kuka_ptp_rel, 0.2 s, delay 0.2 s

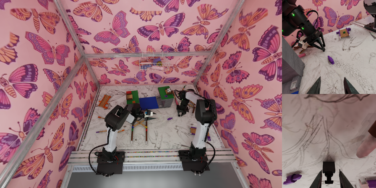R joints 1 119 86 -72 -4 17, 325 -288 29, -26 6 -96, -28 -96 1, 28. L joints -32 120 47 57 63 34, 285 -45 91, -9 -99 -12, -94 12 -33, 36. Camera -121 73 886, 64 0 -77, -2 -100 -1

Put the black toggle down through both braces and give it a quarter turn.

R: PTP_REL {A1 0.02, A2 -0.39, A3 -0.09, A4 -0.04, A5 0.11, A6 -0.15}
R: GRIP(25.3)
L: GRIP(36.8)
